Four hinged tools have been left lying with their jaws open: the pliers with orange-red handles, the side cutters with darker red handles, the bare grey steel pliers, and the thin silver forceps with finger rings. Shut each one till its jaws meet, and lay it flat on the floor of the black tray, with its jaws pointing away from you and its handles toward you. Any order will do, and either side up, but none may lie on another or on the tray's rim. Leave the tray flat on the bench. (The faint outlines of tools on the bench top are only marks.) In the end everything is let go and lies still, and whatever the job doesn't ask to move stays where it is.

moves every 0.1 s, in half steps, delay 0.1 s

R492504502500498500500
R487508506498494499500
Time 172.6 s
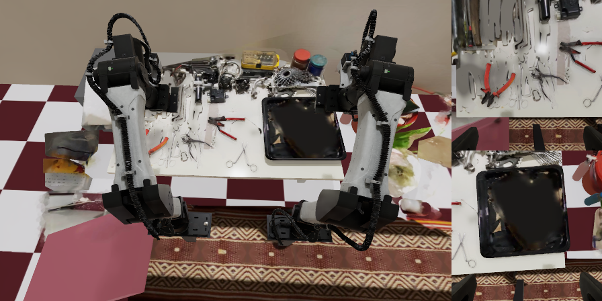C562 R571639358504588547600499493094 L447641361502590544600500496094

R456530520494480495500
R427550535489468493500
R394578551486454488500
R386590564485448484500
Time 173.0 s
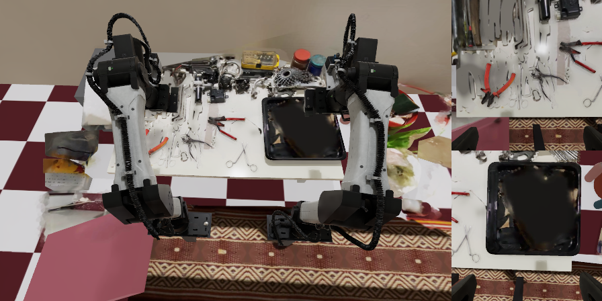C562 R562644360499590543600499506094 L447641361502590544600500496094

R379598570486444481500
R379598575488442481500
R377596575488442483500
R374596574488440483500
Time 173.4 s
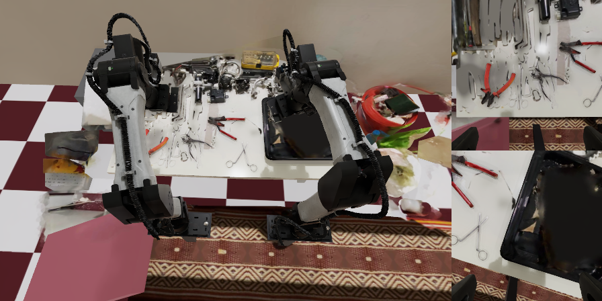C562 R543659368493595531594495534094 L447641361502590544600500496094

R372596575488438483500
R369588578491436484500
R368580580494434487500
R367582576491434486500
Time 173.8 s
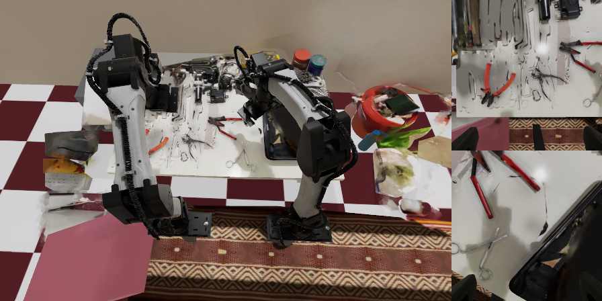C562 R521679378493598517577495563094 L447641361502590544600500496094

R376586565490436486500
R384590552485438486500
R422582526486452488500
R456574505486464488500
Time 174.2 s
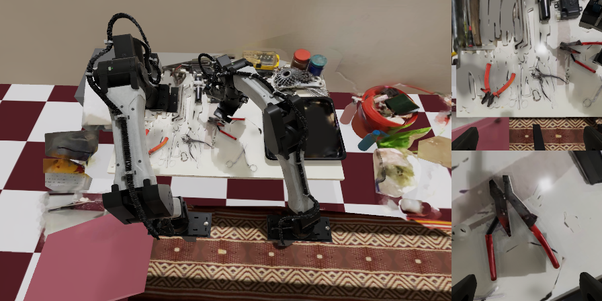C562 R496696394493599512550493586094 L447641361502590544600500496094

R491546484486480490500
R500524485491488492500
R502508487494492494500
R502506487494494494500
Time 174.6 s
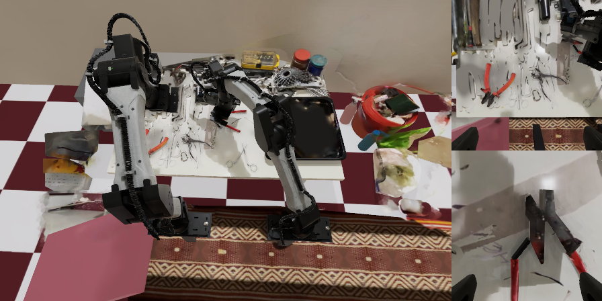C562 R493704395495600508542495591094 L447641361502590544600500496094

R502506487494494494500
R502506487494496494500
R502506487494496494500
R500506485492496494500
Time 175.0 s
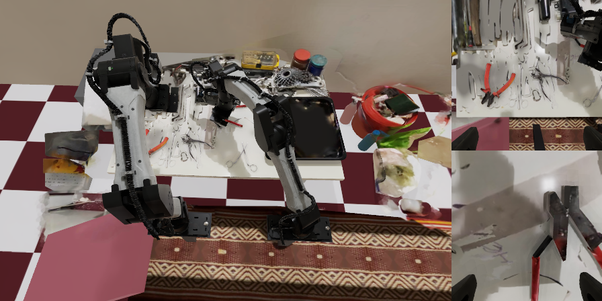C562 R493704395495600508541495591094 L447641361502590544600500496094

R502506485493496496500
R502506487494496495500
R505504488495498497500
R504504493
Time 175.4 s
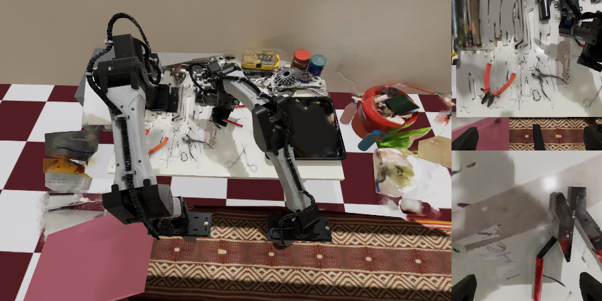C562 R492704394496600506539496592094 L447641361502590544600500496094

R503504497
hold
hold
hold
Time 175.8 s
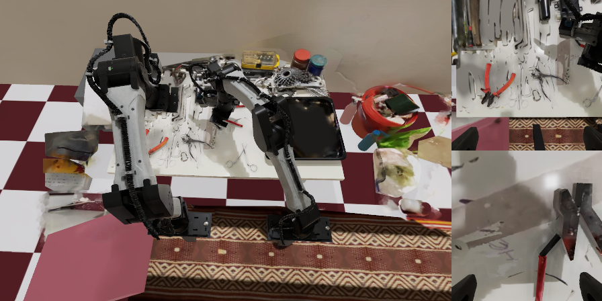C562 R493704393496600505539497592094 L447641361502590544600500496094

R504502513501496504500
R507502529502490508500
R513504555505482517500
R515500575508476525500
R513500576509476529500
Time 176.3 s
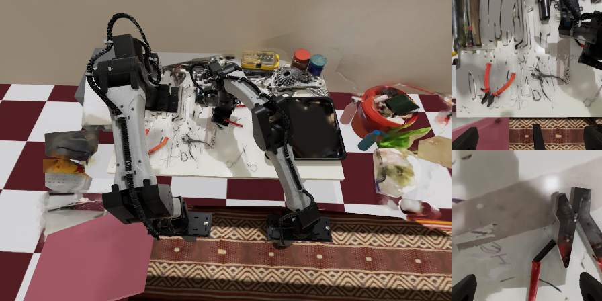C562 R494706396494600505533498594094 L447641361502590544600500496094

R505498570509476529500
R490496543507482523500
R479492525507486517500
R476488511506492513500
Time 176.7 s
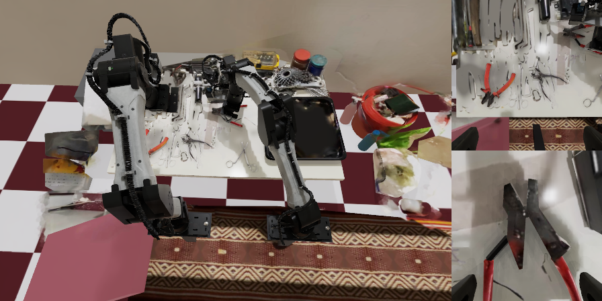C562 R499708405486599505526499597094 L447641361502590544600500496094

R479486513506494513500
R481486512505496511500
R481486512505498511500
R483488514507498508500
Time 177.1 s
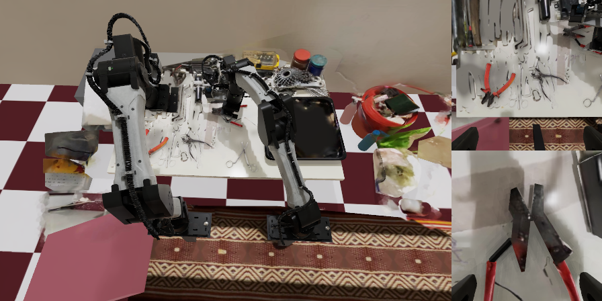C562 R498707405484599505524499597094 L447641361502590544600500496094

R488492510504500507500
R494496506
R495496506
R499496504
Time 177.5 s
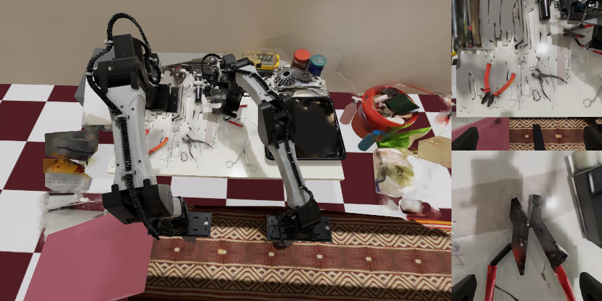C562 R496707406481598505523499597094 L447641361502590544600500496094

hold
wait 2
R502504499
R502510501498502499500
R502512499
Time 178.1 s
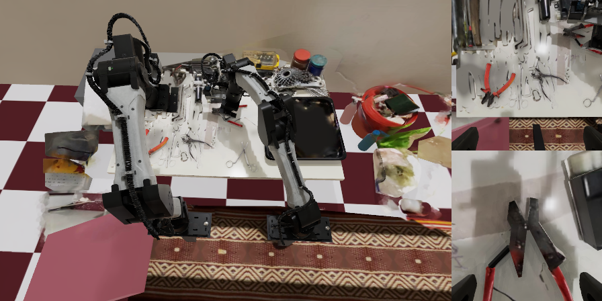C562 R496707406480598506523498597094 L447641361502590544600500496094

R503518497495504497500
R505526494494506495500
R505528494493506496500
R505532494493506496500
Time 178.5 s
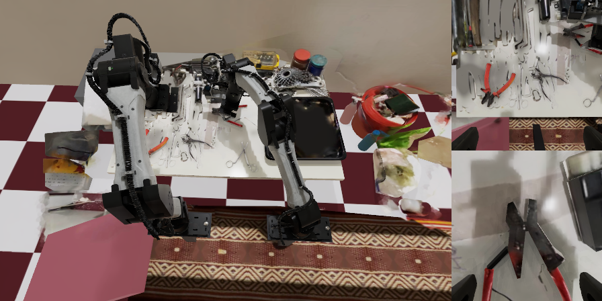C562 R496707407480598507523498597094 L447641361502590544600500496094

R506536492492504494500
R506532494492504494500
R506532494492504494500
R506530494492504494500
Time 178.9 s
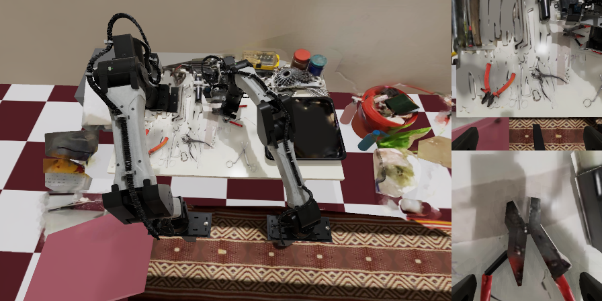C562 R496710406481598505524500597094 L447641361502590544600500496094

R506524494494504495500
R506522494494504495500
R506530492492504494500
R507530489492504494500
R509534489492504494500
